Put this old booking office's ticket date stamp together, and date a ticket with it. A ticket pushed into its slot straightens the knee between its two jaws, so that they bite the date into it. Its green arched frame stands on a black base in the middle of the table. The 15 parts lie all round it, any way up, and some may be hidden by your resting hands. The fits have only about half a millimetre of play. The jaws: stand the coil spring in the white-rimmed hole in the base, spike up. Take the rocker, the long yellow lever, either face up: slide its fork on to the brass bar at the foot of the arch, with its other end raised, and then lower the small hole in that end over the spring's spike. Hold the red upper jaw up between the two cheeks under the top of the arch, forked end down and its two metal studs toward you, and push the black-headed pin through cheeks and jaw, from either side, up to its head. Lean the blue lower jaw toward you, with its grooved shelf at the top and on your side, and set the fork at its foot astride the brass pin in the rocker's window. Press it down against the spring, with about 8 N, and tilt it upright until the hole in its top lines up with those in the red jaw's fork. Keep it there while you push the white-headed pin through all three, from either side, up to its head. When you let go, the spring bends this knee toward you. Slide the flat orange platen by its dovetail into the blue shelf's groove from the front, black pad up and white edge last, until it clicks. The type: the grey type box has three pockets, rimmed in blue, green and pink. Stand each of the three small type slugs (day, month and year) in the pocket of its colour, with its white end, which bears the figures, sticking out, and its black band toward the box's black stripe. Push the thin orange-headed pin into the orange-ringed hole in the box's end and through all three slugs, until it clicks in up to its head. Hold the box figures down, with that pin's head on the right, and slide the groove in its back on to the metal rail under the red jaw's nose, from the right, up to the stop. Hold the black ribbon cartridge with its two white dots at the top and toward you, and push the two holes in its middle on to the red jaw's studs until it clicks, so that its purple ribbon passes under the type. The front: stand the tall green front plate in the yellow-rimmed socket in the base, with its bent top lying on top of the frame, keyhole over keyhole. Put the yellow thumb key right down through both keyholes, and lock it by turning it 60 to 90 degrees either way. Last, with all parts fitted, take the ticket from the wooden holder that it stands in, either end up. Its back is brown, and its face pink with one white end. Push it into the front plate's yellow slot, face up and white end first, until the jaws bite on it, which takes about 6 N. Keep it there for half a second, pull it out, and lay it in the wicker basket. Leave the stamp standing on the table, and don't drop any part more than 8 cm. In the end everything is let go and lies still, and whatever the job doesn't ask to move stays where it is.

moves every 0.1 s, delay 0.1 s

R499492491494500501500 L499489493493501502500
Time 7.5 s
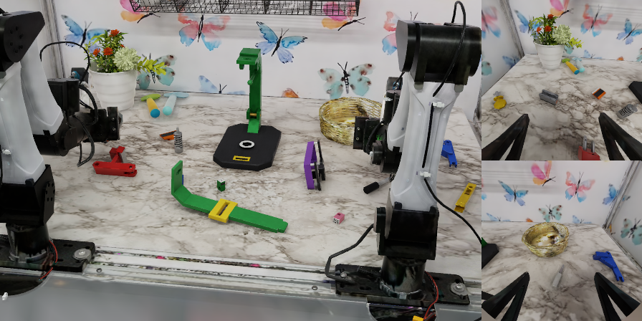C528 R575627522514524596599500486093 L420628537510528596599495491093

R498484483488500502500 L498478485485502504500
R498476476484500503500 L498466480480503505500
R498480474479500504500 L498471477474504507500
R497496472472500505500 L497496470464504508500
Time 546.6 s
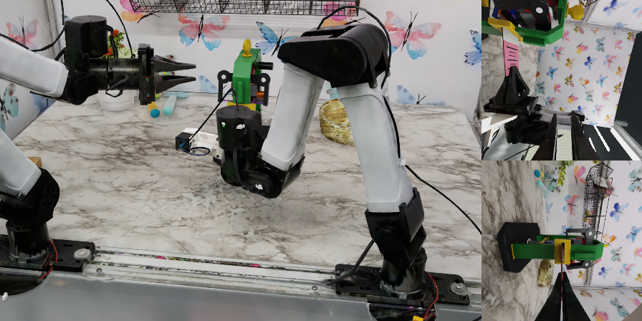C528 R497619510501504600502400504001 L478589500599506516503401516016

R497499514503509501500
R497498513503508500500
R497498514503509500500
R499498513502506500500
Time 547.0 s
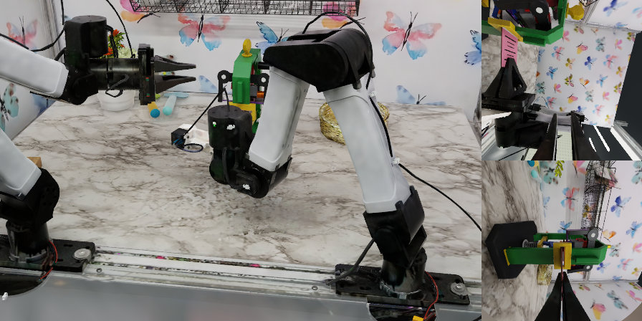C528 R496620515509502600502400501001 L478589500599506516503401516016

R500498512502504501500
R500498510
R498498508
R497498507
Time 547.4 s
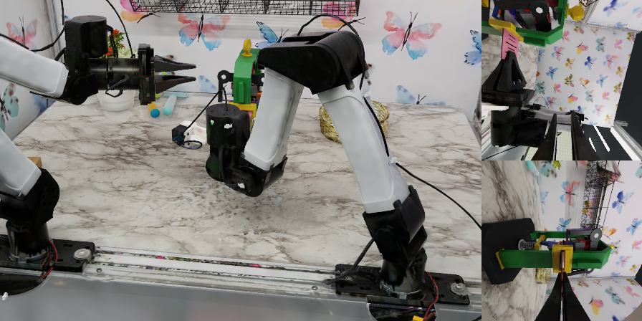C528 R497620518513500599502400500001 L478589500599506516503401516016

R497498506
R497498507
R497498507
R497498507
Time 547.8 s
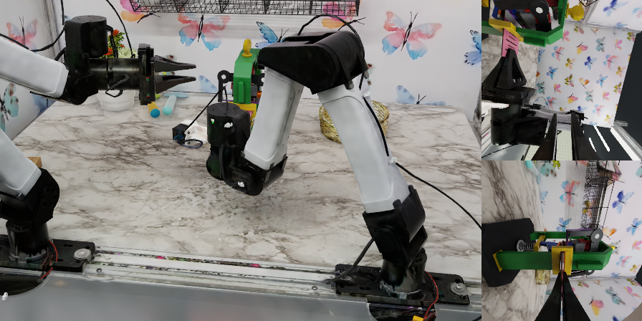C528 R497619519513500599502400500001 L478589500599506516503401516016

R497498507
R497498508
R497499508
R498499509
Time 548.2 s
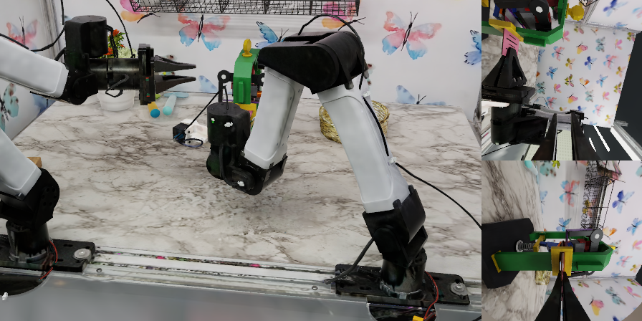C528 R497619519514500599502400500001 L478589500599506516503401516016

R498498510
R498498510
R498498509
R498498509
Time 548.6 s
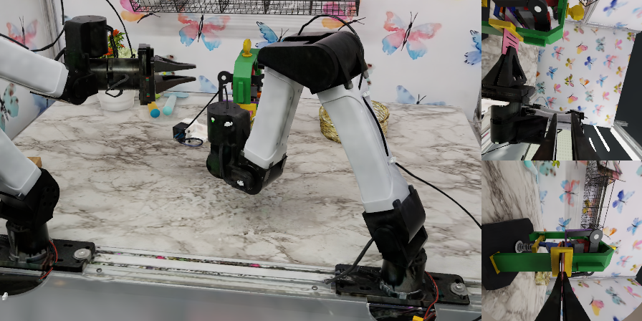C528 R497619520514500599502400500001 L478589500599506516503401516016

R498499509
R498499509
R498499509
R498498509
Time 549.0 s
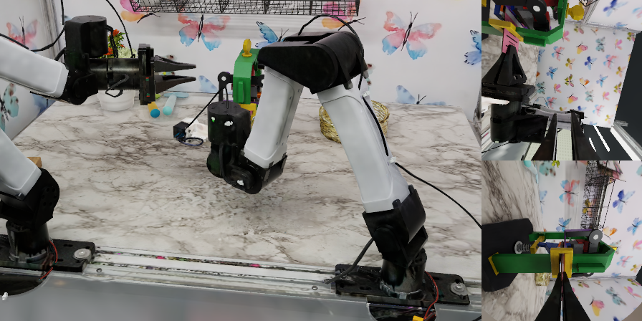C528 R498619520514500599502400500001 L478589500599506516503401516016

R498499509
R498499510
R498498510
R498499509
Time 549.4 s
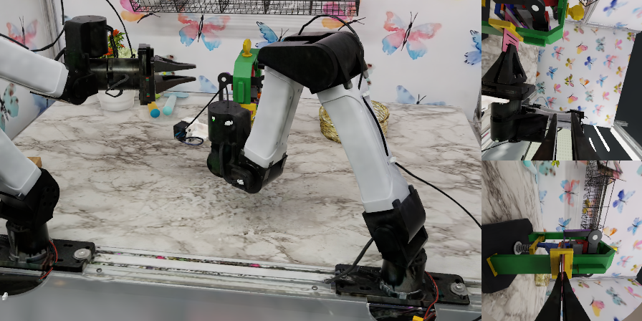C528 R498619521514500599502400499001 L478589500599506516503401516016

R498499509
R498499509
R498499509
R498499509
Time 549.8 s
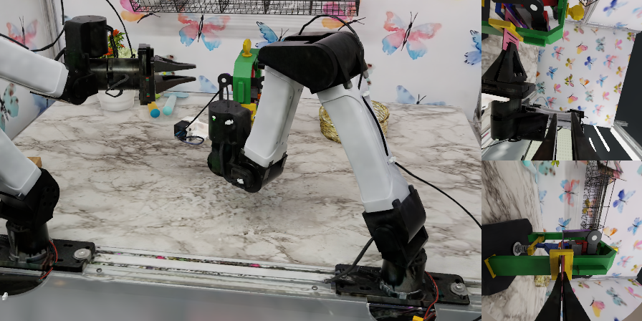C528 R498619522514500599502400499001 L478589500599506516503401516016

R498499509
R498499509
R499499510
R499499511
R499499512
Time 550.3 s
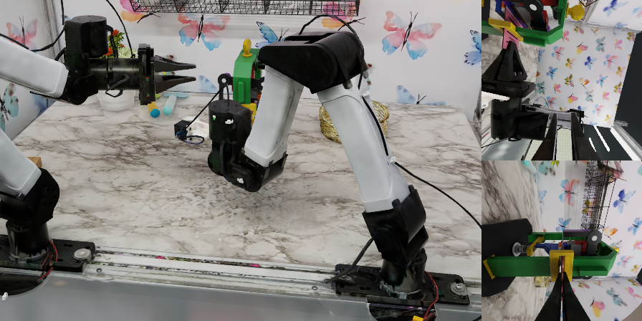C528 R498619522514500599502400499001 L478589500599506516503401516016

R499499512
R499499512
R499499513
R499499514
R499499514
R499499514
R499498514
R499498514
R499498514
R500498514
R499498514
R499498514
R499498513
R499498513
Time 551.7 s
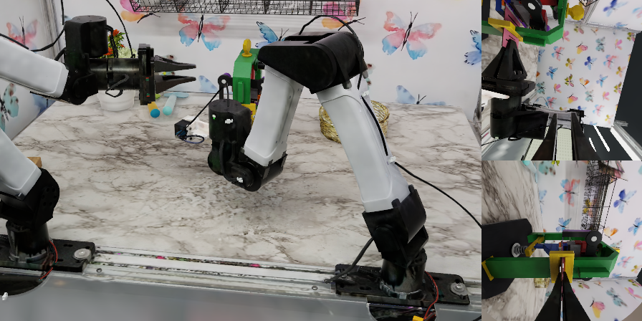C528 R498619523514500599502400499001 L478589500599506516503401516016

R499498514
R499498514
R499498513
R499498513
R499498513
R500498513
R500498513
R500498513
R499498511
R498498508
R497498505
R495498501
R495498499
R495498497
R494498495
R493499493
